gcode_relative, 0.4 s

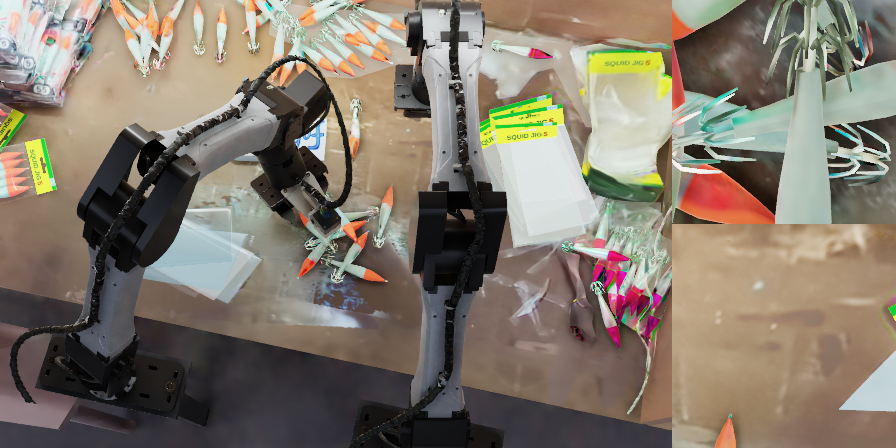R 443 -135 134, 3 0 -100, 17 -99 0, 20. L 299 15 22, -25 -30 -92, -76 65 -1, 44. Camera -75 -114 1168, 30 6 -95, 21 -98 0

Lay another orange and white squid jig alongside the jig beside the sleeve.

T1 G91 G1 X0.0 Y0.0 Z0.0 A0.0 B0.0 C0.0 S19.7
T2 G91 G1 X0.4 Y0.1 Z0.4 A0.0 B0.0 C0.0 S44.9
